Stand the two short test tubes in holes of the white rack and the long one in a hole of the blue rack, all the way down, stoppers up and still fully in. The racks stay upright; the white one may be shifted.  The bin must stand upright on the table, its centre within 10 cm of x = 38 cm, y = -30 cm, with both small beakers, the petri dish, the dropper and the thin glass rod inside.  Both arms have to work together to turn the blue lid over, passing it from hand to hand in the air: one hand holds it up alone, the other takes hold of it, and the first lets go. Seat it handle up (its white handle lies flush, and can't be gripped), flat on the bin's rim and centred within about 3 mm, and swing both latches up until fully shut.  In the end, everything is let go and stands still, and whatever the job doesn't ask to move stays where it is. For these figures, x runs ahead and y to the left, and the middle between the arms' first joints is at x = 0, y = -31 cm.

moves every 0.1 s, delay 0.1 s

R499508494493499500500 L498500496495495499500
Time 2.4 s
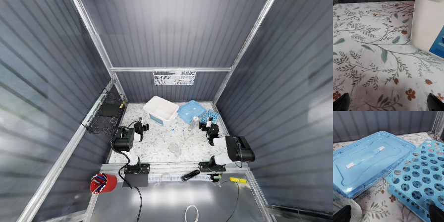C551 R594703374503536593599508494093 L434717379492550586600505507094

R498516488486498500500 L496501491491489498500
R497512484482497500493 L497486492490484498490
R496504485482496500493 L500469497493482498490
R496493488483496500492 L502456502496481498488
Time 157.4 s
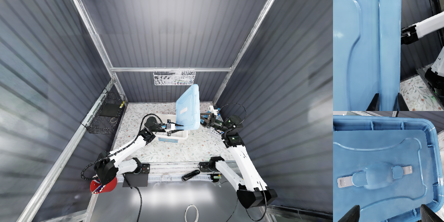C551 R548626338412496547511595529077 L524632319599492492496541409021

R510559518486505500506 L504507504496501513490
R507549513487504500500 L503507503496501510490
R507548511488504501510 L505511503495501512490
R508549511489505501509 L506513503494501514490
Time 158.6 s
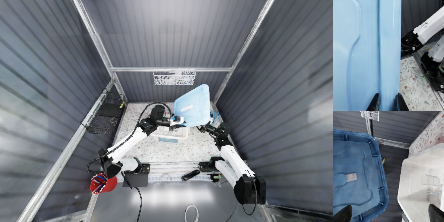C551 R555661349422505562514598510092 L528628324597524496489532406021

R504560506486507502500 L501518492492503521490
R502558503487507502500 L499521492492502524490
R500545500489505502500 L498520491493503519490
R496541495488502501500 L493525490492503522490
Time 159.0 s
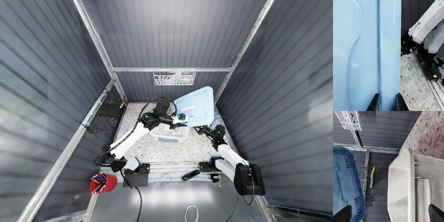C551 R557677353427511568514599498092 L529629324591540496484526405021

R494537492488499501500 L488529489491503524490
R494536490488498501500 L486530491491502527490
R496532489488499501500 L481535489491502529490
R497524489491499501500 L478540486490501531490
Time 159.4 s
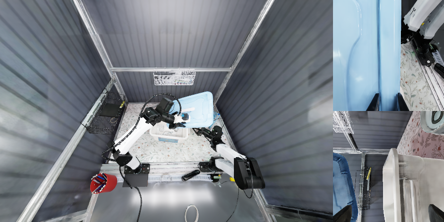C551 R556681353428514568514599495092 L526633325580559496481519404021

R497520490492498500500 L475543485491501531490
R497521489492498500500 L473545484492499531490
R497521489491498500500 L471546485494498531490
R497520490492498500500 L468546487497496528490
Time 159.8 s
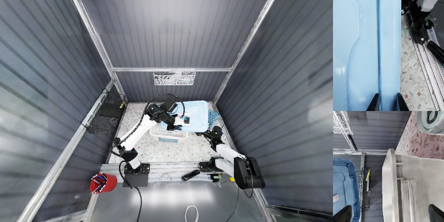C551 R556682353428514568514599494092 L520644323561579496479511403021

R498514493493498501500 L467546490500494526490
R498509495495499501500 L470542491500494521490
R498505497497499501500 L468538495501494516490
R499503498 L468534500502494510490
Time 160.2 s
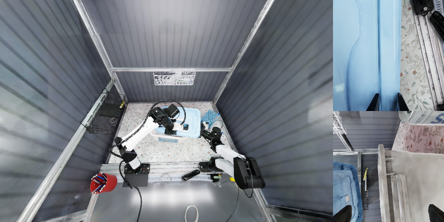C551 R556686351427517566513598489092 L512656322541591501481510402021

L470533503503494507490
L479524503502495504490
L485521506502496502490
L489520506501497501490
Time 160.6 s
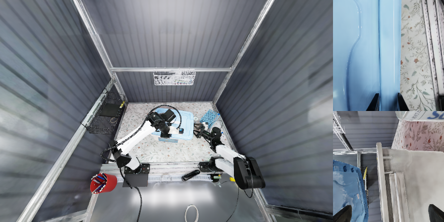C551 R556686351427518566513598488092 L505664323536593507484513402021

L488522503500497501490
L489520501
L491516500499498501490
L493512499
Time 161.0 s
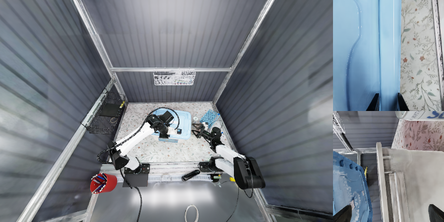C551 R556686351427518566513598488092 L502669325534593510486516402021

L494512497499499500490
L494513496
L493514495498498501490
L494514496
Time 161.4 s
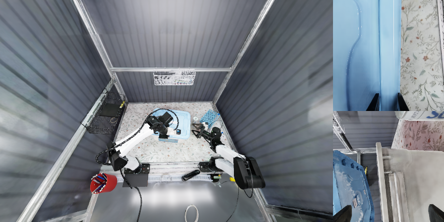C551 R556686351427518566513598488092 L501671326535593513487518403021

L494513496498498501490
L495511495498498501490
L495508494497498501490
L496506494497499500490
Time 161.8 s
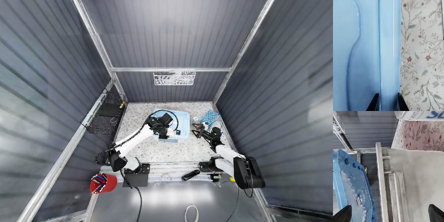C551 R556686351427518566513598488092 L501673326534593515487520403021

L496507493496499500490
L495507492496499501490
L496506492496499501490
L498504494496499500490
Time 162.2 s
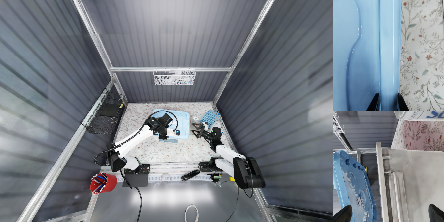C551 R556686351427518566513598488092 L500674326534593514487520403021

L498503495497499500490
L499502495
L499501497
L499500498
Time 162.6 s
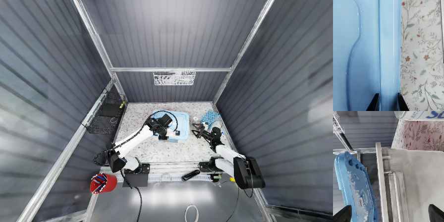C551 R556686351427518566513598488092 L500675325534593513488518402021

L499500498
hold
hold
hold
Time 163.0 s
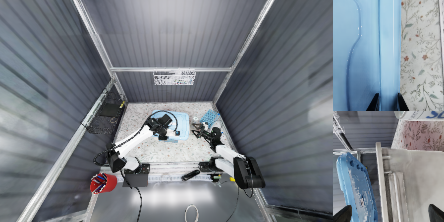C551 R556686351427518566513598488092 L500675324534593512488517402021

hold
L502503501
L504507503501499499490
L504511503
L505513504
L506512505
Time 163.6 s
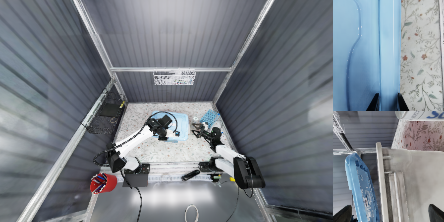C551 R556686351427518566513598488092 L499678324532594511489515402021

L506510507503500497490
L506506510503500497490
L506502513503500498490
L505501515
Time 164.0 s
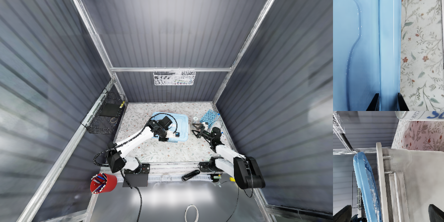C551 R556686351427518566513598488092 L500681325533594512490516402021

L505501517
L506501515
L507501515501501500490
L506500514500501500490
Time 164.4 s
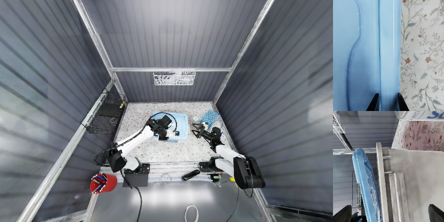C551 R556686351427518566513598488092 L500681327534593511490516402021

L505501513496501501490
L504502511492501502490
L503502508490501502490
L501503506489501502490
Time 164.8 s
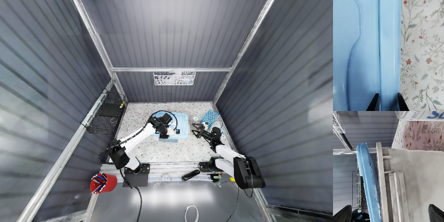C551 R556686351427518566513598488092 L501681329534594505490509401021

L500504502491501502490
L500505500492501502490
L500505500494501502490
L500504501496501501490
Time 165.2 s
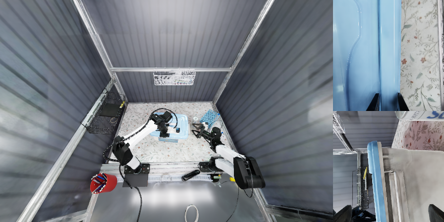C551 R556686351427518566513598488092 L501681329533594499490502400021

L501504501497501501490
L501504501497501501490
L501504501497501501490
L501504501
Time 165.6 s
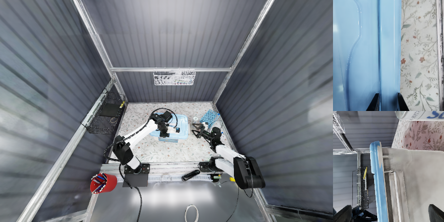C551 R556686351427518566513598488092 L501682329532595497490500400021

L501504501
L500503500
L500504500
L500503500
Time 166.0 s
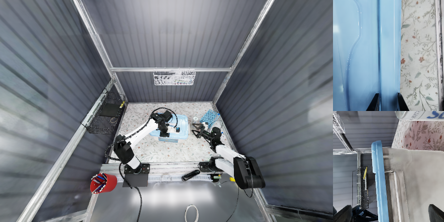C551 R556686351427518566513598488092 L501682330532594496490499401021

L500503500
L500503500
L500503499
L500503499
L500503499
L500503499499500501516
L500503499499500500516
L500503499499500500514
L498503500
L497503500
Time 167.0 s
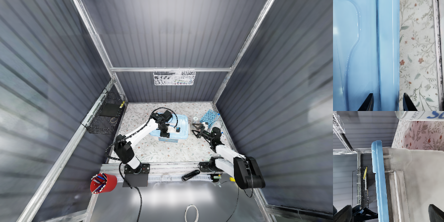C551 R556686351427518566513598488092 L502682329534594495489499401035

L497503500
L496495497499499503500
L494487494497498503500
L497477495496496500500
L499467495497493496500
L500459499497488488506
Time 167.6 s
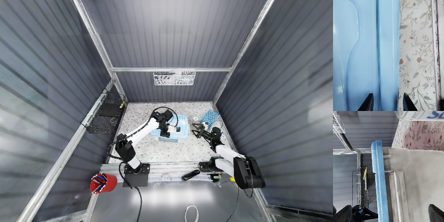C551 R556686351427518566513598488092 L502679330533594493490496401035

L501456500496485483506
L498456502495482479507
L497454502497482477500
L496457504497482476507
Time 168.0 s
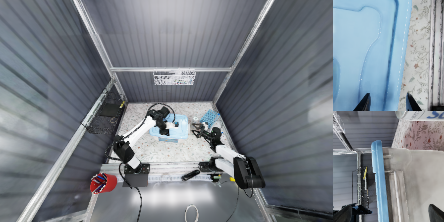C551 R556686351427518566513598488092 L501672333546589496507492401044

L494464504496482477505
L492470505495482477507
L492472507495482477500
L491471508496483476507
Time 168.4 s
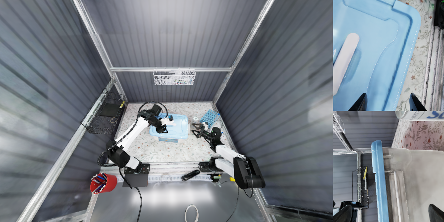C551 R556686351427518566513598488092 L496668336560580502526483405053

L491469509497483476500
L490470509498484476506
L489470510498484476500
L489470510498484476507
